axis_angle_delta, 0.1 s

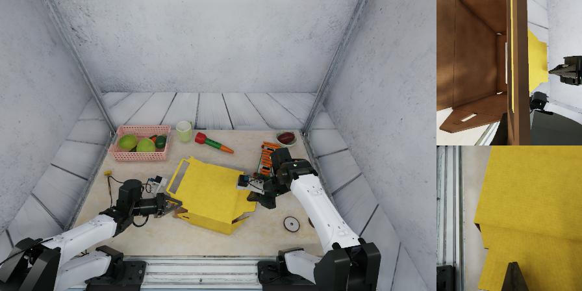R 198 -174 197, 7 57 -82, 99 -10 1, 0. L 206 90 140, 25 -91 -33, -11 -37 92, 2. Camera -145 -56 875, 66 0 -75, 0 -100 1

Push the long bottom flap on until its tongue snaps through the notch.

right position: 0.0 0.0 0.0; rotation: 0.88 0.40 0.25 0.1
left position: 0.2 0.1 -0.1; rotation: 0.65 0.68 0.35 1.5; gripper: 0.0
